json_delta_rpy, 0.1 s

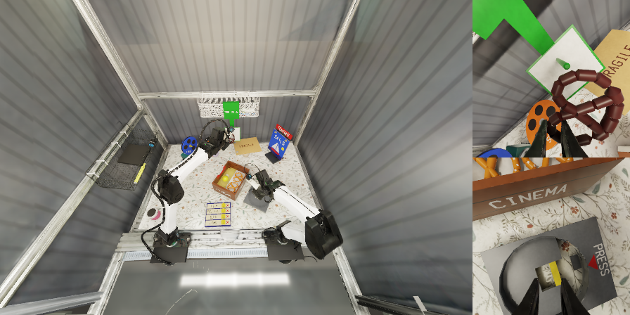R 247 -185 96, 39 20 -90, 69 -71 14, 23. L 535 15 277, 86 -17 -47, -44 -72 -54, 14. Camera -135 -67 901, 63 1 -78, -2 -100 -2

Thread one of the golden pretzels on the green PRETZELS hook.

{"right": {"position": {"x": 1.4, "y": 4.1, "z": 2.1}, "rotation": {"roll": 0.8, "pitch": -0.2, "yaw": -2.8}, "grip": 0.23}, "left": {"position": {"x": -7.0, "y": 10.0, "z": 0.4}, "rotation": {"roll": 0.1, "pitch": 0.2, "yaw": 0.0}, "grip": 0.00}}
